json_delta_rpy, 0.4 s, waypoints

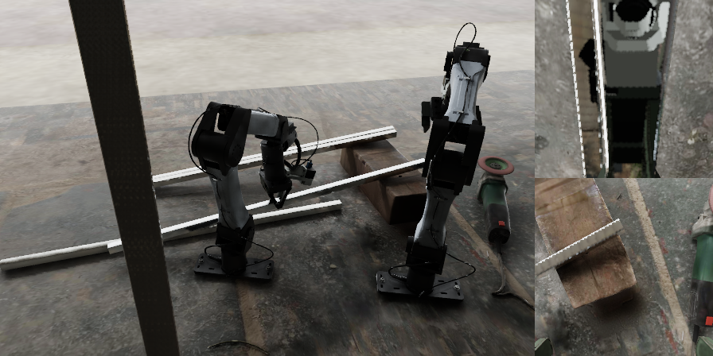R 272 -278 306, 47 -2 -88, -1 -100 2, 92. L 198 144 83, -1 -10 -99, -90 -44 5, 22. Camera -855 15 836, 84 13 -53, 15 -99 0

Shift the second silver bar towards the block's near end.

{"right": {"position": {"x": 0.0, "y": 0.0, "z": 0.1}}, "left": {"position": {"x": 3.3, "y": -0.8, "z": -14.8}, "rotation": {"roll": -0.3, "pitch": -2.7, "yaw": 0.9}, "grip": 0.00}}
